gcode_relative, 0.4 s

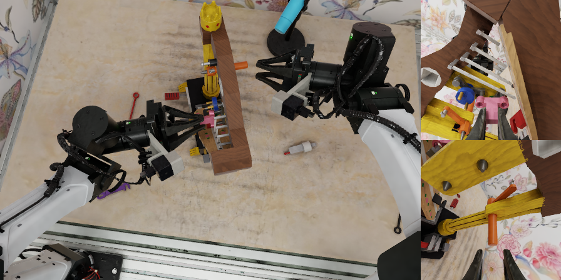R 448 -61 246, 14 97 -22, 45 13 89, 23. L 328 50 235, 31 -95 0, -48 -16 -86, 13. Camera 159 1 764, 25 4 -97, 13 -99 -1

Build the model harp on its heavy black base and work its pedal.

T1 G91 G1 X0.0 Y0.0 Z0.0 A0.0 B0.0 C0.0 S22.7
T2 G91 G1 X1.2 Y-2.8 Z-0.6 A0.0 B0.0 C0.0 S0.0
